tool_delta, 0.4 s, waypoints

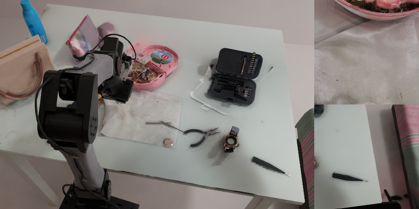R 394 542 352, 13 89 44, 95 1 -31, 92. L -124 784 588, 8 96 26, 96 0 -29, 33. Camera 843, 0 81 58, 100 1 0

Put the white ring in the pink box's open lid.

R500500500 L503500500500502500495
